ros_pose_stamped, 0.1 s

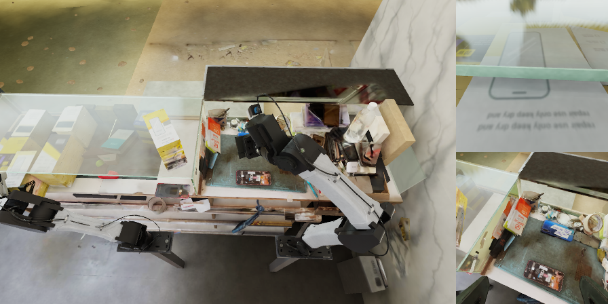R 260 -87 353, 73 26 -63, 35 -94 1, 91. L 188 837 97, 92 7 -37, 7 -100 -2, 79. Camera -178 -28 940, 54 2 -84, 3 -100 -1
right_pose: {position: {x: 0.2601, y: -0.0873, z: 0.3532}, orientation: {x: -0.889, y: -0.163, z: -0.421, w: 0.071}}
right_gripper: {position: 0.0909}
left_pose: {position: {x: 0.1881, y: 0.8367, z: 0.0974}, orientation: {x: -0.828, y: -0.025, z: -0.559, w: 0.027}}
left_gripper: {position: 0.0795}

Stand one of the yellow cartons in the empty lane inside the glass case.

right_pose: {position: {x: 0.2600, y: -0.0871, z: 0.3532}, orientation: {x: -0.889, y: -0.162, z: -0.422, w: 0.071}}
right_gripper: {position: 0.0922}
left_pose: {position: {x: 0.1907, y: 0.8316, z: 0.0910}, orientation: {x: -0.823, y: -0.029, z: -0.567, w: 0.013}}
left_gripper: {position: 0.0922}
